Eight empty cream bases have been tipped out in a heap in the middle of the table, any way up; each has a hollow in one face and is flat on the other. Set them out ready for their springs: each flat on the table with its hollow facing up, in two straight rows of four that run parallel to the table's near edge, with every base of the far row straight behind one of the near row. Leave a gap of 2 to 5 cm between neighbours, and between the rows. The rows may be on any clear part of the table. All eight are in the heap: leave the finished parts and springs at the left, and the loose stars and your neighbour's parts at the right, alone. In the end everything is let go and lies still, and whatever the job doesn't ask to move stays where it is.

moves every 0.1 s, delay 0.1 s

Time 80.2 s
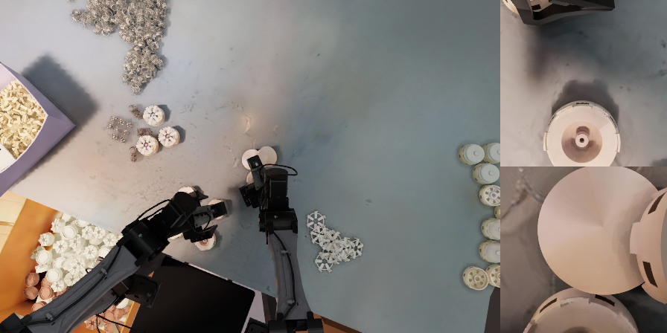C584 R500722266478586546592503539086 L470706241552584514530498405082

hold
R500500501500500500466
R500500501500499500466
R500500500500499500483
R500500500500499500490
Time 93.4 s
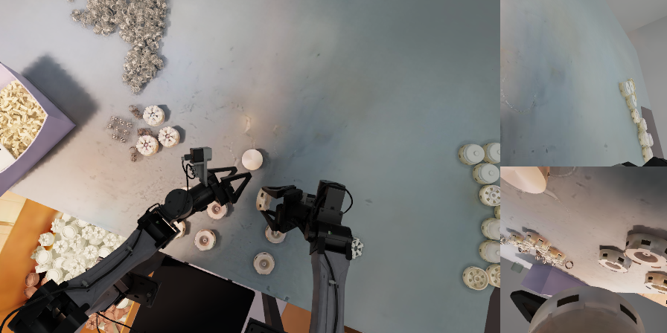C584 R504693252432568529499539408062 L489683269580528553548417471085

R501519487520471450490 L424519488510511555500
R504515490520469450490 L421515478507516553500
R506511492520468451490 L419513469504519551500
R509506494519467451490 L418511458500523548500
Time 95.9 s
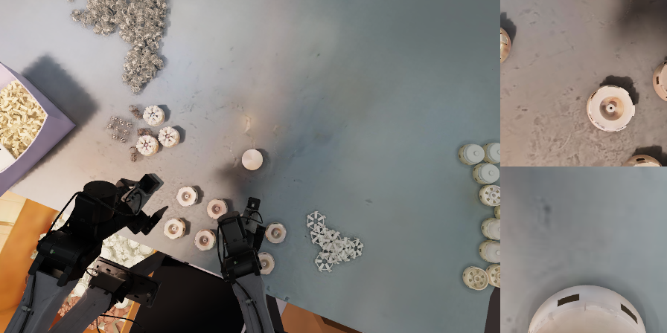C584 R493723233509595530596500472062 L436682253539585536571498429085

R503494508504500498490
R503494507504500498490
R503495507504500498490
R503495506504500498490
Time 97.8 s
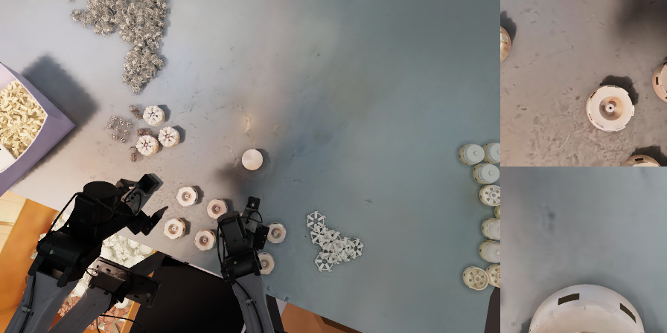C584 R492722234509595531596501472083 L436682253539585537571497430085

R503495505503500498500
R502485497500499498500 L504498509502497500500
R502474488496499499500 L508496519504494500500
R508456484496492500500 L525499532504493500507
R514439483498486502500 L541504543504493501507
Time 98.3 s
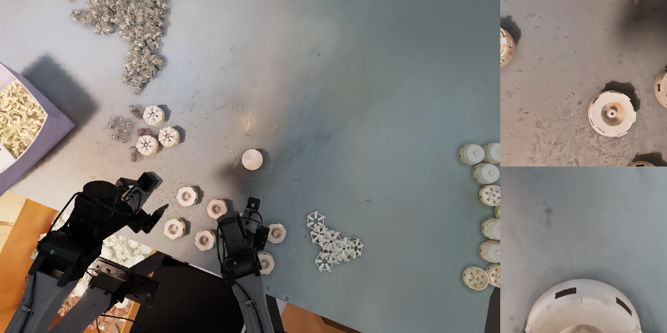C584 R493721233509595530596499472083 L437682255539584539573497432086

R531435479502479504500 L560509550503494501500
R547441474503475504500 L569511552505494500500
R556446468506475501500 L575515548505494500500
R554452463508474499500 L578520544505494500500
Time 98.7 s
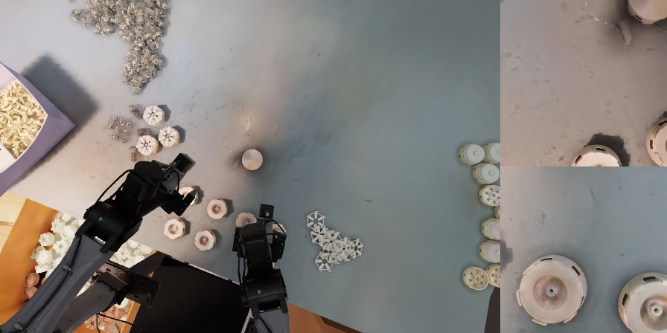C584 R504700229501593537599505485083 L456689265538585536573496432091

R544458463510477497500 L579526537505495500500
R538460467511480495500 L579530533505496500500
R524472475508486496500 L570529525506497499500
R515482483505491497500 L563526521506497498500
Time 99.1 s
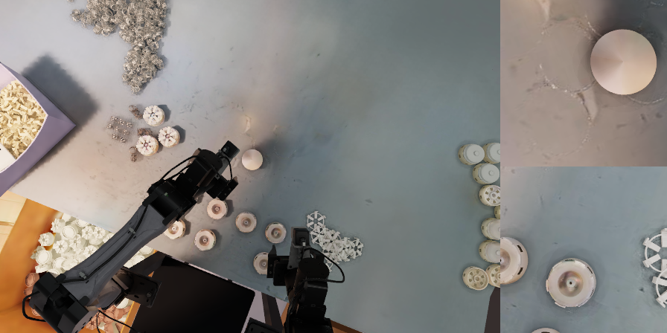C584 R522685220500587549600502498083 L481700274537586536573497432091

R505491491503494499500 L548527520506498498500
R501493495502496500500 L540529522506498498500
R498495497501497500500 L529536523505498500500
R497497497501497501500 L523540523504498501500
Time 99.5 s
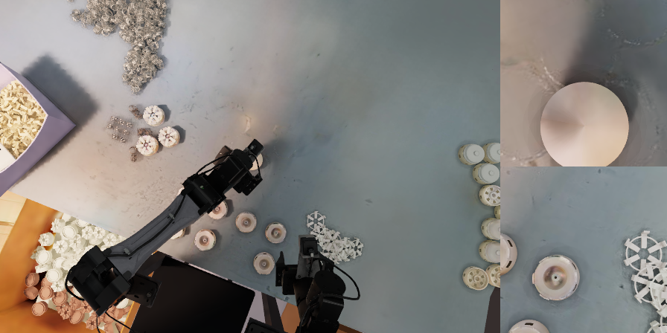C584 R525682218500586552600500501083 L495710277539584537573497431091

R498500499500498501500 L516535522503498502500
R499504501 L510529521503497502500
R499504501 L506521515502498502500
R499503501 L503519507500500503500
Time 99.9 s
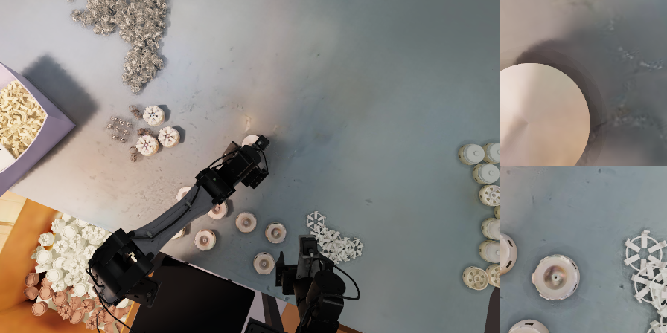C584 R525683218500586551600500501083 L500719282538584539573498432091

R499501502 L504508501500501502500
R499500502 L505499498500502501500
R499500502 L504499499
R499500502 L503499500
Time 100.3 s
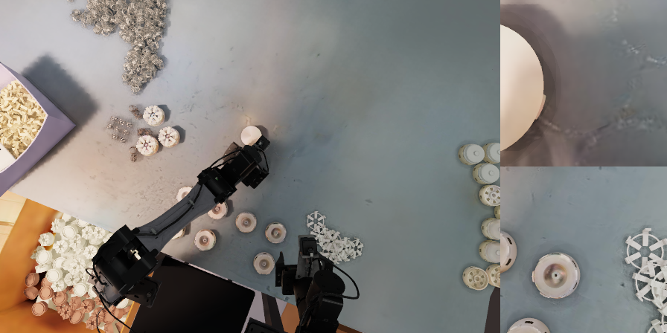C584 R525683218500586551600500501083 L500721282537585538573498432091

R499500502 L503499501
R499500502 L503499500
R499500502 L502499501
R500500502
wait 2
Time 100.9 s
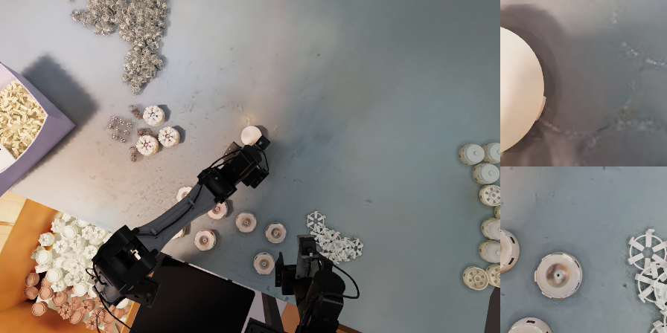C584 R524683218498586551600500502083 L500721282538584538573498432091

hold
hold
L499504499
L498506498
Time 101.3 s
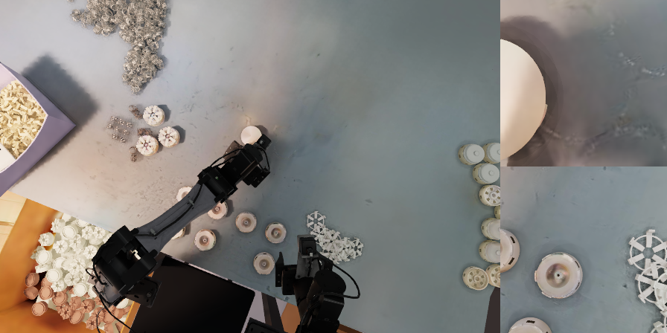C584 R524683218498586551600501503083 L501719283538584539573498432091

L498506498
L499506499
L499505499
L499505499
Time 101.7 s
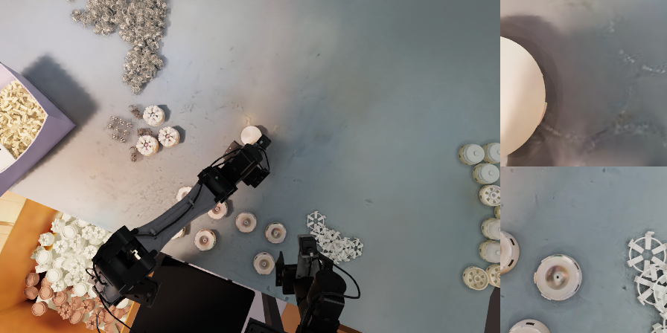C584 R525683218498586552600500503083 L500719282538584538573499432091

L491495491498501503500
L484484484496501504500
L482481495495503504500
L484477510495505502500
L492481530498505499500
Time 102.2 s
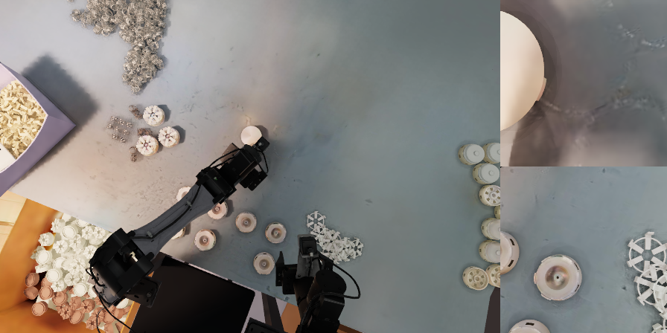C584 R525683218498586552600500503083 L498718280535587534571499430091

L494488547500502497500
L501512545501501498500
L508534536501501499500
L509542519
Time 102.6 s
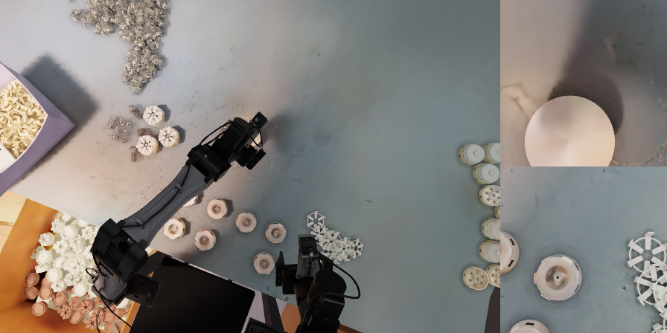C584 R525683218498586552600500503083 L497710296540583538571498430091

L510535513499501500500
L511517509
L512505507502501497500
L507501504502500497500
